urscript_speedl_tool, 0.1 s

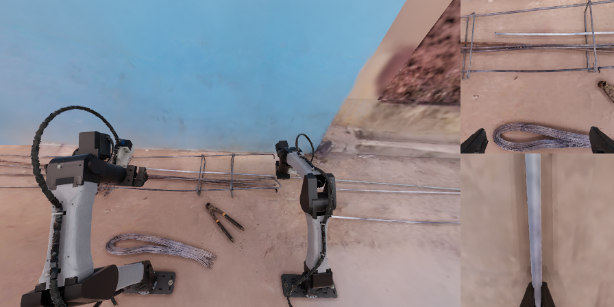R 302 817 538, 13 98 16, -8 17 -98, 8. L -333 528 336, 0 88 48, 100 2 -4, 93. Camera 828, 2 76 65, 100 -2 0

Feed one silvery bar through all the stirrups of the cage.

speedl(in_tool([0.002, -0.006, -0.004, 0.00, 0.00, 0.00]), a=5) # right
rq_move(255) # right
speedl(in_tool([0.000, 0.000, 0.000, 0.00, 0.00, 0.00]), a=5) # left
rq_move(0) # left
